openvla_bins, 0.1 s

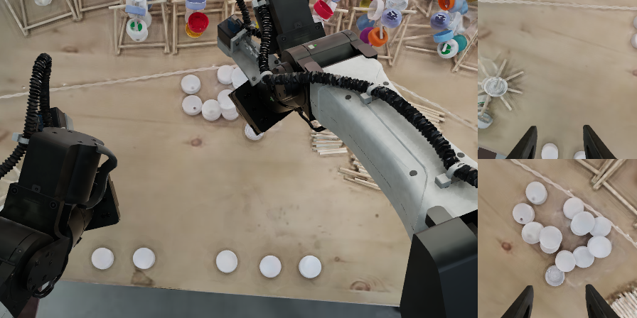R 26 -86 676, -28 3 96, 76 -60 24, 51. L -206 40 607, -12 -19 98, 97 -21 7, 45. Camera 699, 0 -31 -95

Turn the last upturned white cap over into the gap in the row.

128 129 131 120 136 133 140 128 128 128 128 128 128 123
